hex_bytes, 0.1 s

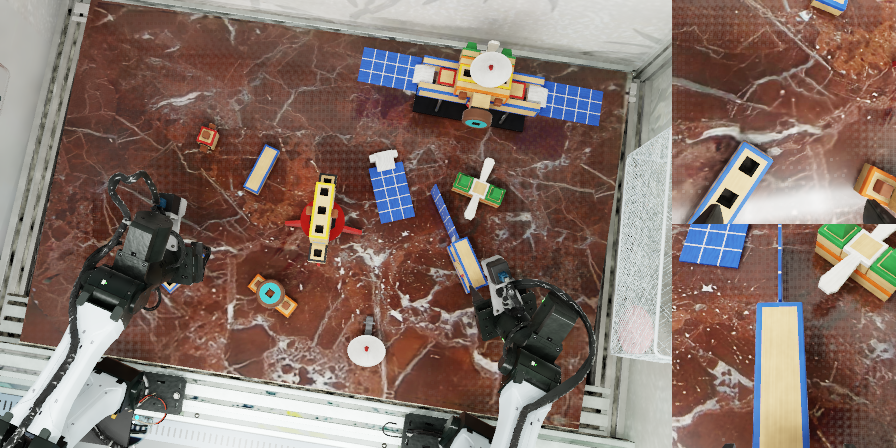R 264 1262 111, -25 70 67, 93 -1 36, 47. L -257 1239 171, 28 89 36, 96 -24 -14, 62. Camera 1361, 0 98 17, 100 0 0

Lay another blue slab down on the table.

8008008008008008007E57C27DB83582A71F95866E
